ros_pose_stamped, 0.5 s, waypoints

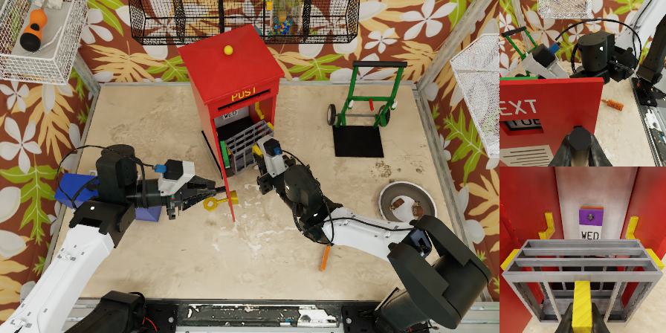R 375 0 164, 81 54 -23, 55 -83 0, 12. L 246 104 256, 17 -96 -21, -99 -17 0, 16. Camera -5 10 855, 45 2 -89, 1 -100 -2
right_pose: {position: {x: 0.3750, y: 0.0003, z: 0.1637}, orientation: {x: -0.750, y: -0.225, z: -0.595, w: 0.179}}
right_gripper: {position: 0.0119}
left_pose: {position: {x: 0.2455, y: 0.1044, z: 0.2562}, orientation: {x: 0.595, y: -0.499, z: 0.482, w: 0.406}}
left_gripper: {position: 0.0164}

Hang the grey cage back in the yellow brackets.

right_pose: {position: {x: 0.3916, y: 0.0048, z: 0.1674}, orientation: {x: -0.752, y: -0.217, z: -0.599, w: 0.167}}
right_gripper: {position: 0.0002}
left_pose: {position: {x: 0.2455, y: 0.1042, z: 0.2562}, orientation: {x: 0.594, y: -0.499, z: 0.482, w: 0.406}}
left_gripper: {position: 0.0012}
